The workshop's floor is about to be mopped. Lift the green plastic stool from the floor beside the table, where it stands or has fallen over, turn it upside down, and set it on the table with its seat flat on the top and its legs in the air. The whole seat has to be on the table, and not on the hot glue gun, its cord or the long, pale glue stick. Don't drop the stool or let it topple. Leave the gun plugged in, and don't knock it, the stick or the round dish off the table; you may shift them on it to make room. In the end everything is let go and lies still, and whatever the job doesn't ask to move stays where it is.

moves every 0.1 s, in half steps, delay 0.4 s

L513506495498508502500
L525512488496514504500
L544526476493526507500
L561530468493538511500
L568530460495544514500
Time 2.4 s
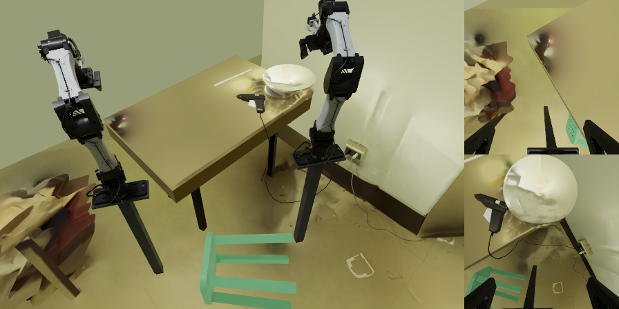C546 R575654535492585551598497520095 L363661485491586550597496523095

L568530462495544514500
L566534464495544514500
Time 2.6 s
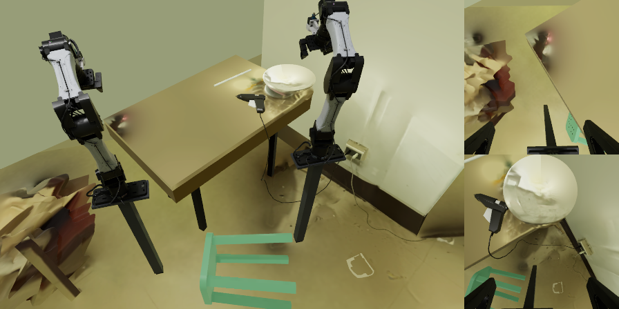C546 R575654535492585551598497520095 L365663484493587549598496521095

L563538466493544511500
L561538466493544511500
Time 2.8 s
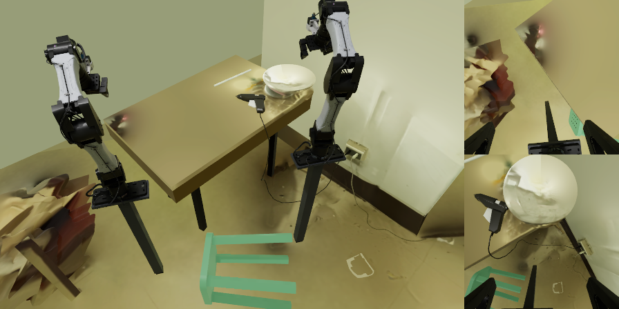C546 R575654535492585551598497520095 L371666481497588547599498511095

L561538466495544512500
L562540464495544510500
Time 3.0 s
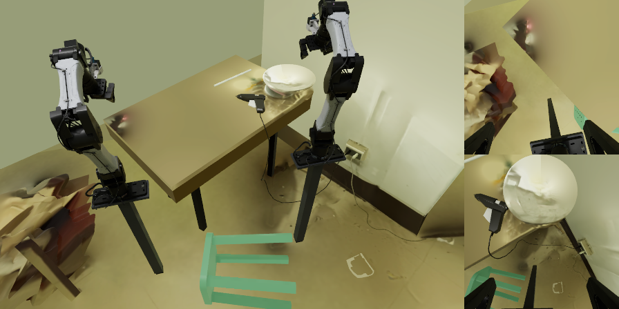C546 R575654535492585551598497520095 L376668478499588547600500502095

L562540464495544510500
L559540465497542510500
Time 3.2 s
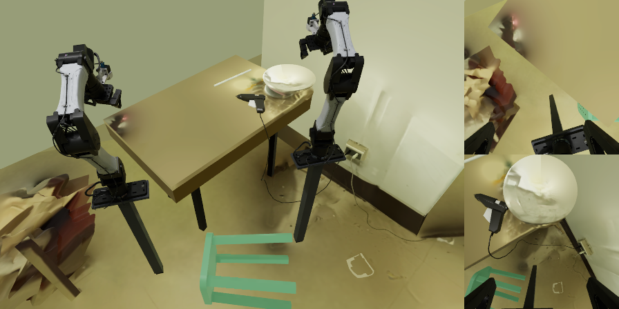C546 R575654535492585551598497520095 L383672474504590544599502486095

L561542466497544508500
L559544465497542508500
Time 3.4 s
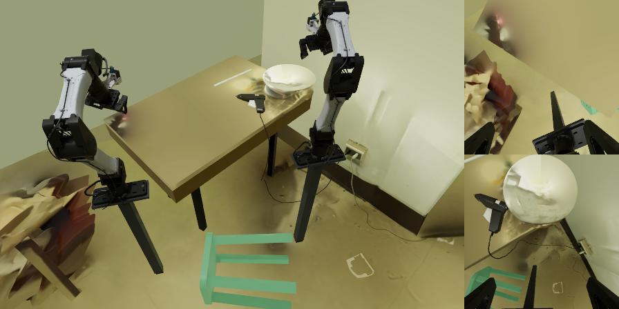C546 R575654535492585551598497520095 L389676470507591541596504474095

L558542465497540506500
L559542467497540506500
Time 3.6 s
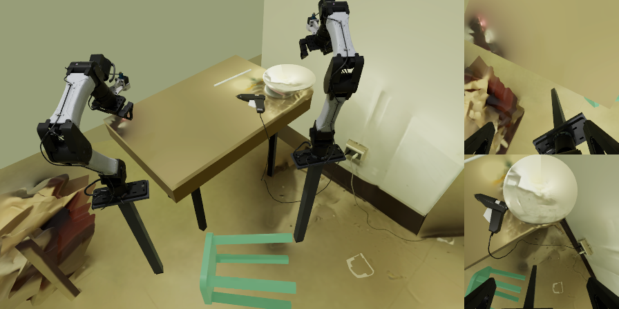C546 R575654535492585551598497520095 L395679467511592538592505462095

L557542467498540504500
L559542465498538504500
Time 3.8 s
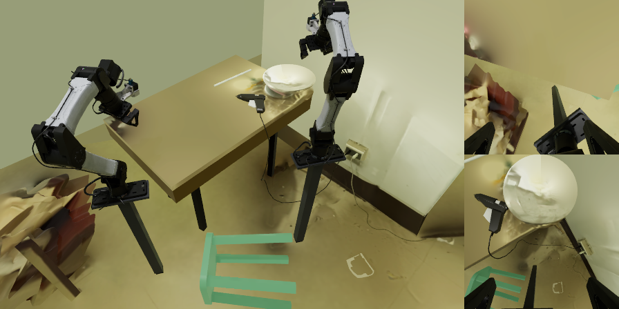C546 R575654535492585551598497520095 L400683463514593535586506449095

L558542463498538504500
L560542463498538504500
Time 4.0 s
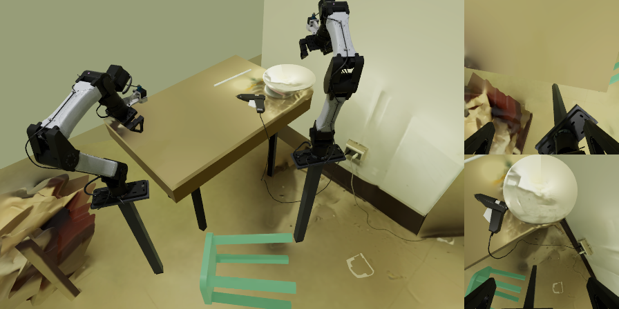C546 R575654535492585551598497520095 L405687459517594531578506438095

L558542463498538502500
L558544463498538502500
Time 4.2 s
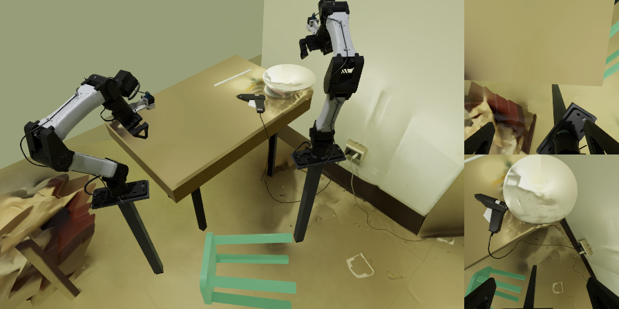C546 R575654535492585551598497520095 L410691455520594527569506428095

L558544461498540502500
L560544459500540502500
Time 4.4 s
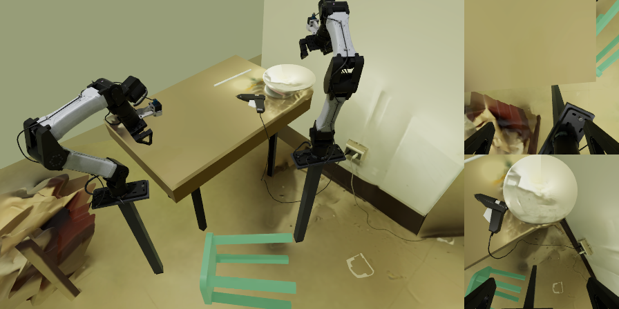C546 R575654535492585551598497520095 L414693452521595524562506421095

L562544458500540502500
L562544458500540500500
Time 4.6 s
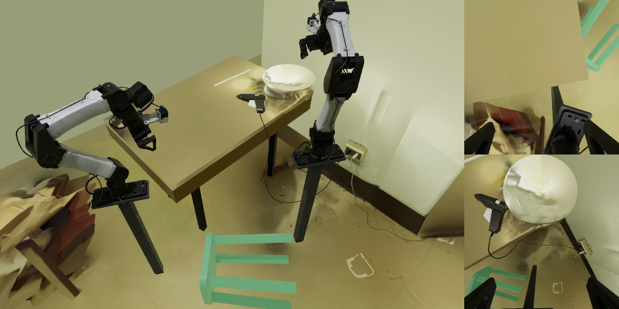C546 R575654535492585551598497520095 L419698447524595519549505413095

L560544457500540500500
L560544457500540498500
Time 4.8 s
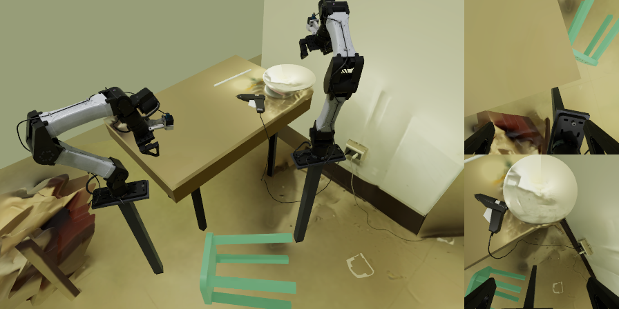C546 R575654535492585551598497520095 L424701443525596515537505407095

L560548455498542500500
L559550453498544500500
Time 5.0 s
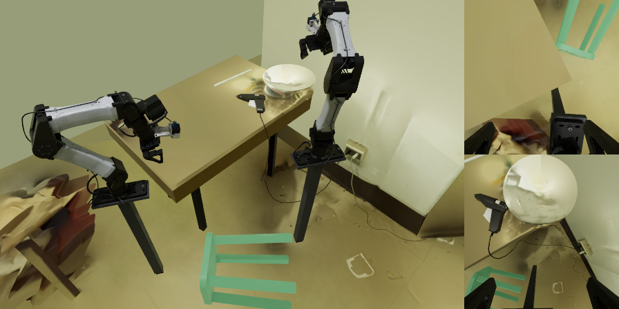C546 R575654535492585551598497520095 L427704440525596511527504404095

L559552453498546500500
L557554451498546498500
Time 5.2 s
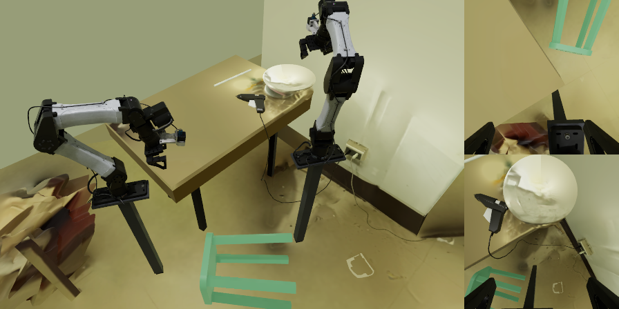C546 R575654535492585551598497520095 L432709435525597507514504401095

L555558451496546498500
L551562451496546498500
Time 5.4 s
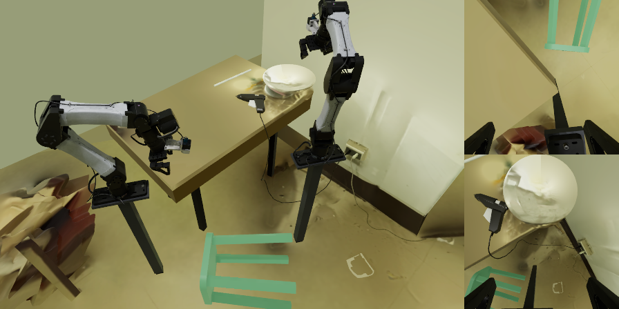C546 R575654535492585551598497520095 L436713432524597504503504400095

L549564452496546500500
L544570454498544500500
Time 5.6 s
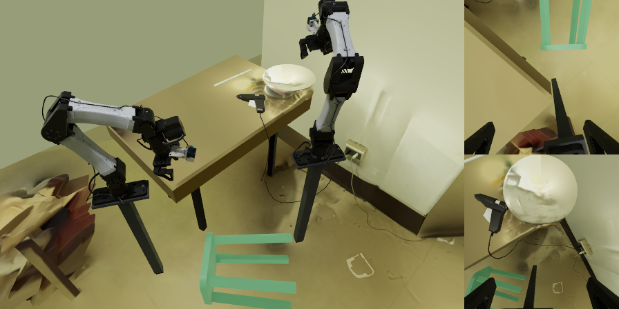C546 R575654535492585551598497520095 L440718428523597501491503400095

L542572458498542500500
L536576461496542502500
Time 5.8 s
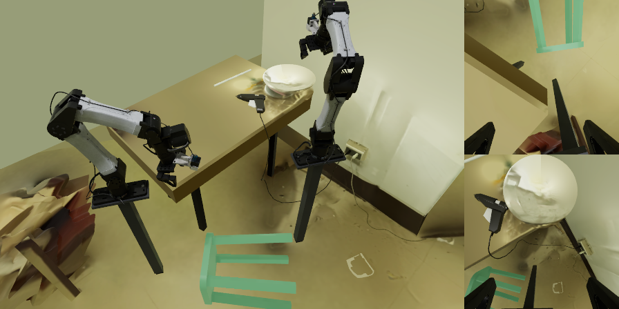C546 R575654535492585551598497520095 L443723425522598498480503402095

L531578465496540502500
L525582468496540502500
